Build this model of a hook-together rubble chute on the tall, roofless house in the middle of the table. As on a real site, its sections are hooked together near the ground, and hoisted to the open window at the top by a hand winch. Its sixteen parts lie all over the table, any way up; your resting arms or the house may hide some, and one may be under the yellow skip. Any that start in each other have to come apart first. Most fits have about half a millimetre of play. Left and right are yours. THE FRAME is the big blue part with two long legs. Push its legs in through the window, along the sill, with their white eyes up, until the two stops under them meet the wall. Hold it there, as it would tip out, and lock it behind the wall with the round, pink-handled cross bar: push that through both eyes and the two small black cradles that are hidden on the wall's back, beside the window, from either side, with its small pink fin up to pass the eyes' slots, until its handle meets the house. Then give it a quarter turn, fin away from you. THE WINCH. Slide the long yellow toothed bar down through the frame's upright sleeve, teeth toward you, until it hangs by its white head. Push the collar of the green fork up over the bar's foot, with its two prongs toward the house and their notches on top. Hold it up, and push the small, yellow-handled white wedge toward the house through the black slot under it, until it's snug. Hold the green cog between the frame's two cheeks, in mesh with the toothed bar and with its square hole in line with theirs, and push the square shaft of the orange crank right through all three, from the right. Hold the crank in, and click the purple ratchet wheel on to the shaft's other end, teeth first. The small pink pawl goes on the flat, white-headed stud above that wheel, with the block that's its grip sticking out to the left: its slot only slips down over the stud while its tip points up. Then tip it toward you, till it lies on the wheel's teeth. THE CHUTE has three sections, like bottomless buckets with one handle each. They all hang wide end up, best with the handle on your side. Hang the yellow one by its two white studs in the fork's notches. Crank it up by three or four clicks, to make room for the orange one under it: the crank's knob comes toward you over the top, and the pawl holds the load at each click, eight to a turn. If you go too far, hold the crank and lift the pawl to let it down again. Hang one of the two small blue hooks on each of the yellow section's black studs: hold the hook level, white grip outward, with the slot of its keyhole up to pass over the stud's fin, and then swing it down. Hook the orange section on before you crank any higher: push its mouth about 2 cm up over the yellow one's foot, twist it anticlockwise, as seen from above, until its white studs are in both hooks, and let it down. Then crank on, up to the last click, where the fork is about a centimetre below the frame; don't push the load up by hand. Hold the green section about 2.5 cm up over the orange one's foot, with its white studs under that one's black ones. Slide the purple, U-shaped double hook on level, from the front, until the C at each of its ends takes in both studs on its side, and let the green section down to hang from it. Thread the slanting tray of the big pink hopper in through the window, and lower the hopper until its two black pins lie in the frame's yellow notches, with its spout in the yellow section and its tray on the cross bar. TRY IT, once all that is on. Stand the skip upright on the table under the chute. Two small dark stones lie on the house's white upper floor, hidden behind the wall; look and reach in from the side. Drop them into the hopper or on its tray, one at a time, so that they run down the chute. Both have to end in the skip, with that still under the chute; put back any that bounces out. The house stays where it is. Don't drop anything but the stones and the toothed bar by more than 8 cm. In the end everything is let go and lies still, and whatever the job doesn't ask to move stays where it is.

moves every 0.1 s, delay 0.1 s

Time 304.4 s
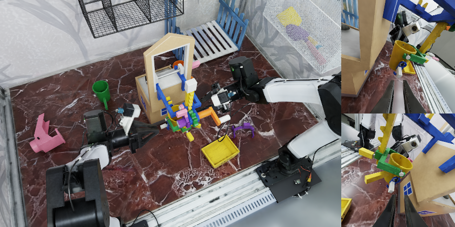C559 R516678358408523469461451578019 L485681340593514534537462415019

R503503496496499499500 L499494499503501499500
R502502497497499500500 L499495499503501499500
R502501498 L499496500
R501502498 L500498500
R501502498
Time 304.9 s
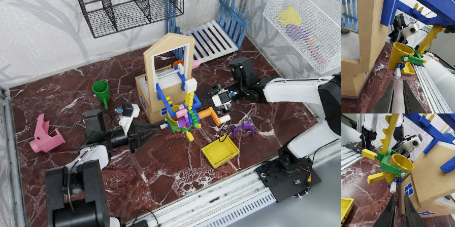C559 R517678357408523467460452578019 L484680340593513533536464414019

R501503499
R501503499
R500503499
R500502499
hold
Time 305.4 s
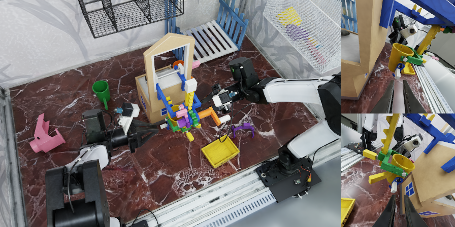C559 R517679357408522467460453579019 L484679340594512533535465413019

hold
hold
hold
R498506510499507497514
R497512520498513494514
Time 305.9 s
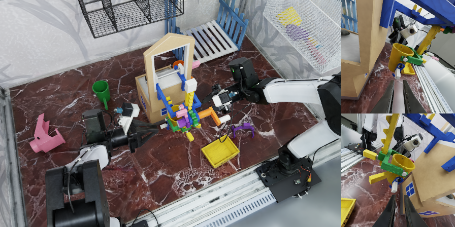C559 R517679357408522467460454579022 L484679340594512533535465413019

R496516526496518492508
R496518530496521491500
R497518533495524492500
R498517536494525493500
R499515539493528495500
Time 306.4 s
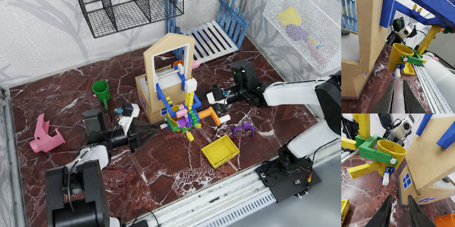C559 R516684363406529483472462588032 L484679340594512533535465413019

R500513542492529497500
R502512544492532498500
R502510547492534500500
R504508548492535501500
R505507549492536502500
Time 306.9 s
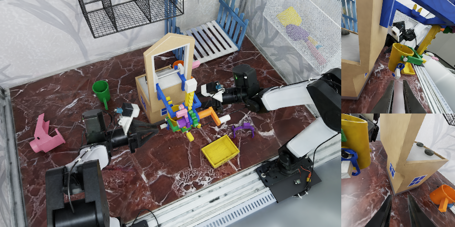C559 R517691375406534510501474597032 L484679340594512533535464413019

R508505550491537503500
R509505549491538504500
R511505548491540505500
R513506548491541506500
R514505546492540506500
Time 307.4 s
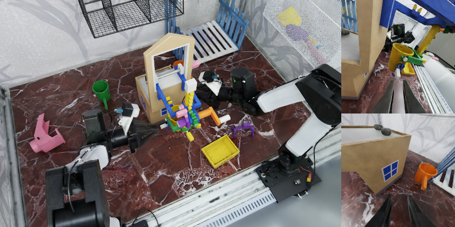C559 R519695388416537539537487592032 L484679340594512533535464413019

R515504545493539506500
R509499538496531505500
R503494532500524505500
R501491524502516504500
R501491517503510503500
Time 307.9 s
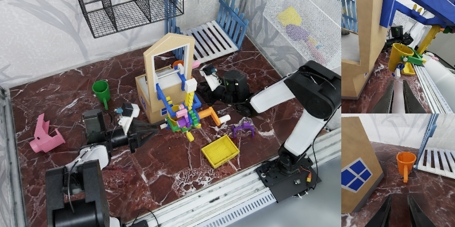C559 R523701399435542563569499572032 L484679340594512533535464413019

R500490514504507502500
R499489512505505502500
R498489512505504502500
R498489511505504502500
R498490509504503501500
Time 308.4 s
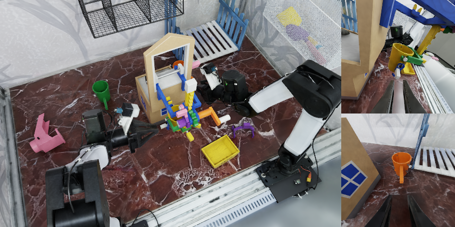C559 R523700401438542566573500568032 L484679340594512533535464413019

R498493506503502501500
R499496502
hold
hold
hold
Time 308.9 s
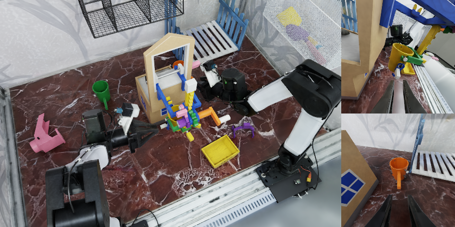C559 R523698403439538569575499566032 L484679340594512533535464413019

hold
R498501502500500501500
R496502504501501502500
R491504508
R488505511501500501500
R487503514
R488503515
R489504513
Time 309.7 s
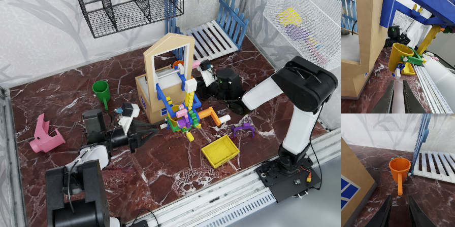C559 R519701407439538570575499566032 L484679340594512533535464413019

R491506511
R495504507
R498502503500500500500
hold
hold
